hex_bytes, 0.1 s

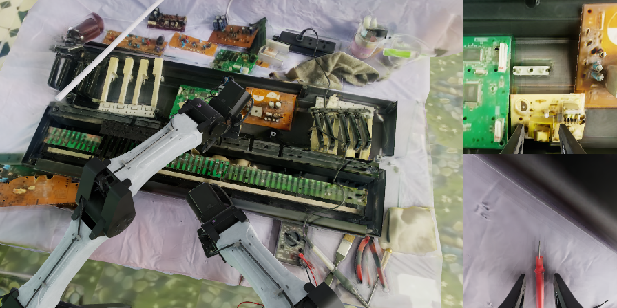R -20 815 139, -4 99 12, 93 -1 37, 30. L -20 799 447, 9 86 50, 98 2 -21, 38. Camera 828, 0 92 40, 100 0 0

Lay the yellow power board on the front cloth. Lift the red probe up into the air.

80D7FE80F80580A802FFF800800800800800800FFF
